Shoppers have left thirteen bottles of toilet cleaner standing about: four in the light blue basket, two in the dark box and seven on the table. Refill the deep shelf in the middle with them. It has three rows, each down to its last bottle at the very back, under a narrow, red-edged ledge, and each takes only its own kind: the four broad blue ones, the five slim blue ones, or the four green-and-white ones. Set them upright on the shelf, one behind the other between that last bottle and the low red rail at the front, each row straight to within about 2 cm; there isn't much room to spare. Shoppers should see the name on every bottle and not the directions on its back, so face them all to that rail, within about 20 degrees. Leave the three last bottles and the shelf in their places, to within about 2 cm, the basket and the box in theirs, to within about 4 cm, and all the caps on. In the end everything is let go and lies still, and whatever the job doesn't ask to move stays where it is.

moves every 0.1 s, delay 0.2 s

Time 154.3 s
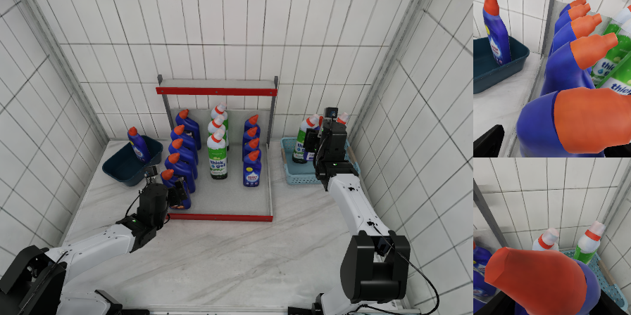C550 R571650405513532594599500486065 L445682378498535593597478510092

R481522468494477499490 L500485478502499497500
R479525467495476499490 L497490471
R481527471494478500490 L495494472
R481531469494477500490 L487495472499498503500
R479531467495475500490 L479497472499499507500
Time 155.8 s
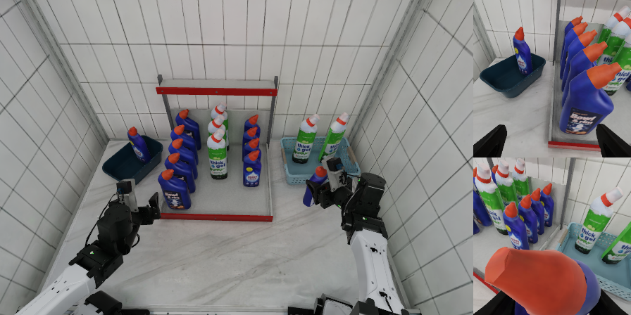C550 R562667368457535584588493548065 L429671359500529596600497501086

R476543462492477506490 L501504498498502502500
R476545464492478507490 L500504498
R478539470492482508490 L500503498
R480529477492486509490
R482519484492489510490
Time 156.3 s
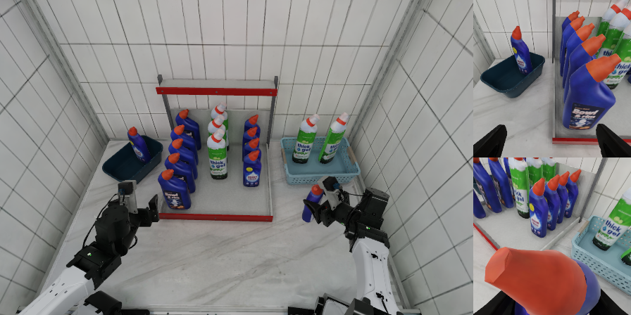C550 R560677358445538575578490562065 L430673359502531595600500498086

R484516486491491511490
R485517486491492511490
R485517486490492511490
R486516487490493510490
R489521489492494509490
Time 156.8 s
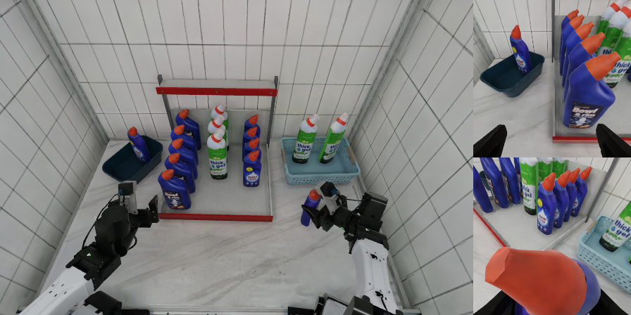C550 R558679357441537572575491566065 L430673358502531595600500498086

R492523492495496506490
R495522495498497504490
R498517499
R499510502503499501490
R499506502504499501490
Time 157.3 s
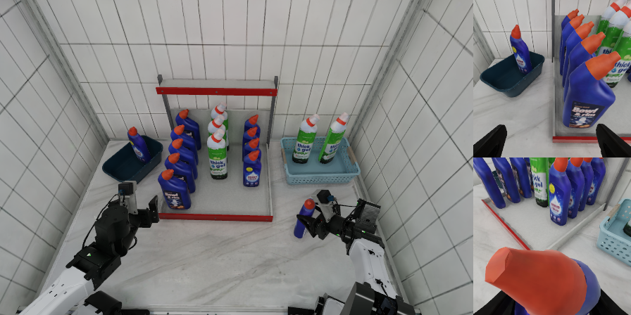C550 R556689353436540566572503569065 L430673358502531595600500498086

R499505502503499501490
R499505502
R499505501
R499508500
R499510499
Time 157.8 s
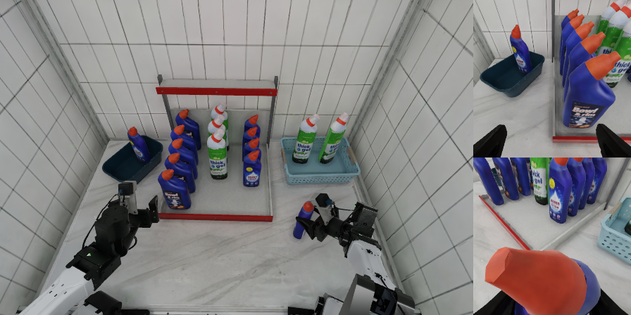C550 R556692354435537567572499570065 L430673358502531595600500498086

R499510499
R500510499497501501490
R500510498496501501490
R501510498495502501490
R501510498495502500490
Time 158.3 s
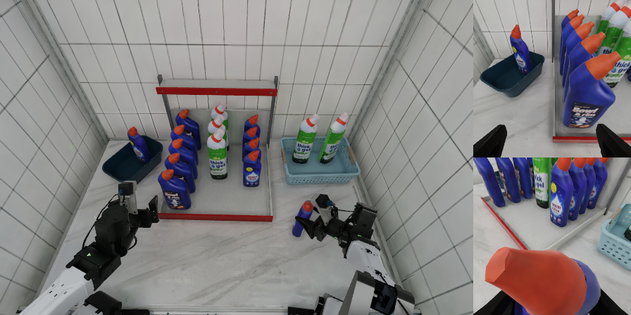C550 R555692355434534567570498571065 L430673358502531595600500498086

R501510498495502500490
R501510498495502500490
R501510498495502500490
R501510498495502500490
R501509498496502500490
R501509497496502500490
R501509497496502500490
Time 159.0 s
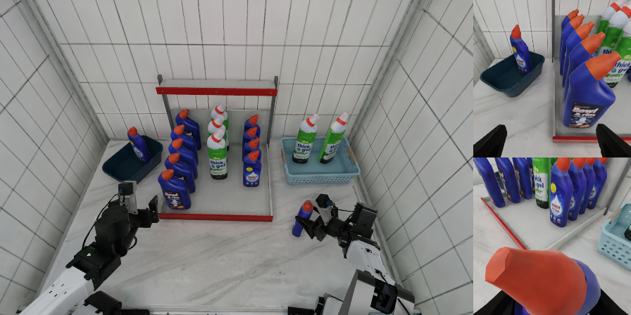C550 R555692355434534567571498571065 L430673358502531595600500498086

R500509497496501500490
R500509497496501500490
R500509497496501500490
R500508497496501500490
R500508497496501500490
R500508497496501500490
R500508497496501500490
R500508497496501500490
R500508497496501500490
R500508497496501500527 L515501500500507500506
R500508497496501500527 L531503501500514500506
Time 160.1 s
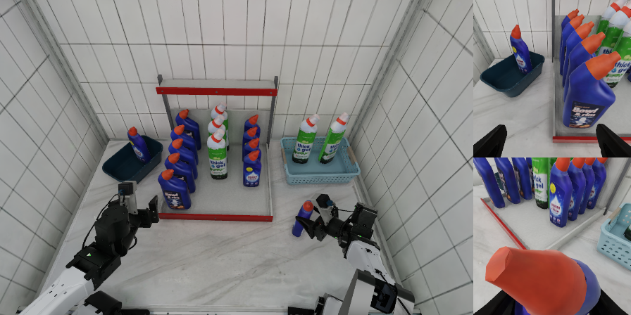C550 R556692355434534567571499571065 L430673358502531595600500498086

R500507497496501500523 L533503501500515500500
R500494501 L541501501501518500500
R500488504505498499500 L545501501501520500500
R500487505506498499500 L540499500502517500500
R507483498506499499500 L542497500503519500500
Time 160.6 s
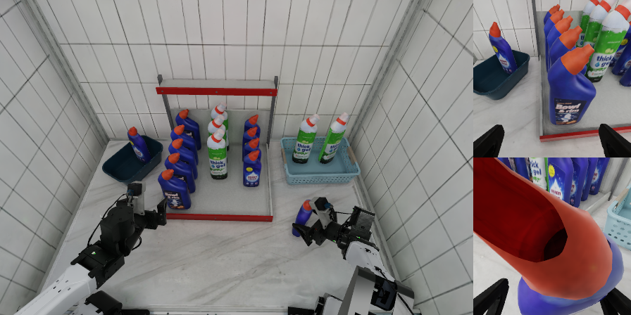C550 R556698353436540565573505569090 L440676358517534593598500482091

R513481491505499500500 L546495500503520500500
R512483488504498501500 L541495501503518500500
R512487483501497502500 L544494501503519499500
R511489478500496503500 L547488502505521498500
R509490480500497503500 L543485502505518497500
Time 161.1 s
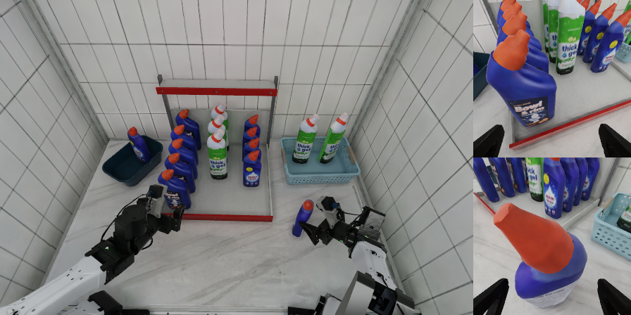C550 R561693351438538568573499568090 L453680357535537586592501462091

R514489488500498504500 L545482502506519497500
R520490496500499506500 L546480502507520496500
R525488501501501506500 L545481503506519497500
R525487510503503506500 L545483502506519497500
R521487518504503507500 L545483501506519497500
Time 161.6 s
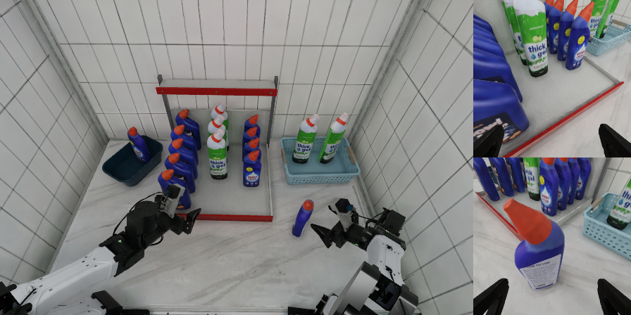C550 R572688349440538570575498566090 L467682357553538576582500443091

R523487526504504507500 L546484501506520497500
R518490521504504506500 L535484501505515497500
R517488526504505506500 L538484500505517497500
R518488531504506507500 L544485500505519497500
R518489532504505507500 L544487500505519497500
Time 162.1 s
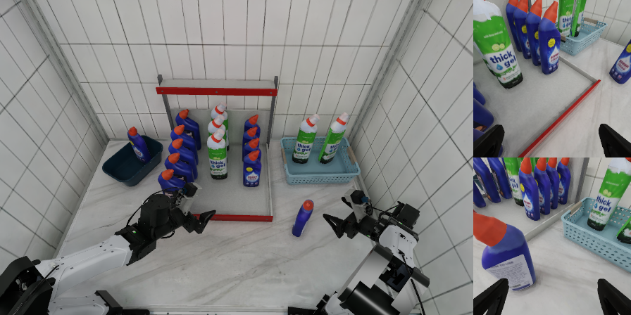C550 R580686356443534575579498561090 L479682357566537565570499429092

R518488538505505506500 L546489499505520497500
R517486541505506505500 L546488498505521497500
R516486540505506504500 L545487498505520497500
R518487543505507504500 L545488497505520497500
R519487546505508503500 L543490496505520497500
